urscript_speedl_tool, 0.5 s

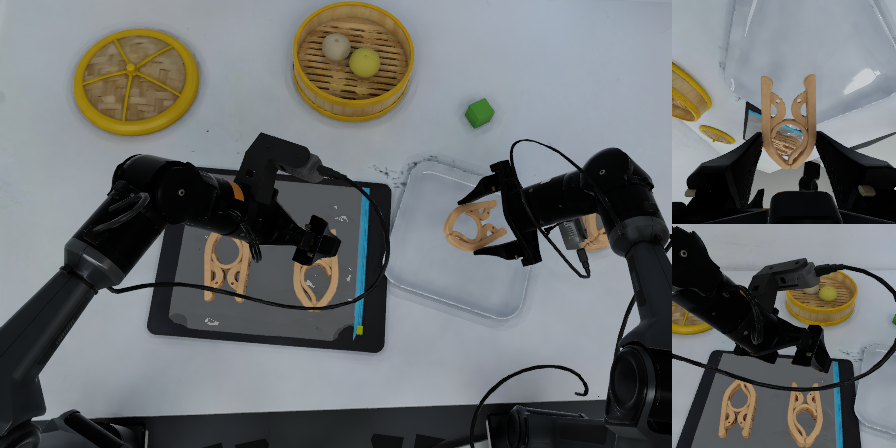R 244 786 292, -55 84 4, 31 24 -92, 68. L -10 689 244, 59 80 9, -73 47 49, 99. Camera 901, 5 94 35, 100 -5 0

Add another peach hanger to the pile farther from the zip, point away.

speedl(in_tool([-0.116, 0.002, 0.035, 0.02, -0.31, 0.22]), a=5) # right
rq_move(97) # right
speedl(in_tool([0.019, -0.028, -0.042, 0.24, -0.21, 0.24]), a=5) # left
rq_move(0) # left
